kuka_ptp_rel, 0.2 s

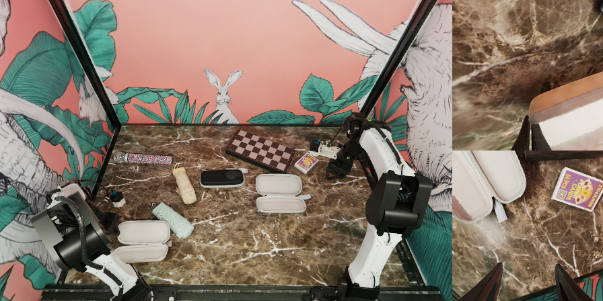R joints -7 111 101 -75 -9 -66, 389 -323 139, 8 13 -99, 86 -50 1, 60. L joints 40 97 58 -62 9 53, 194 432 39, -5 -26 -96, -19 -94 27, 2. Camera -133 55 895, 63 0 -78, 1 -100 0

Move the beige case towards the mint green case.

R: PTP_REL {A1 0.00, A2 0.00, A3 0.00, A4 0.12, A5 0.00, A6 0.00}
R: GRIP(59.7)
L: PTP_REL {A1 -0.36, A2 -2.17, A3 3.80, A4 -5.99, A5 0.08, A6 -0.31}
L: GRIP(0.0)
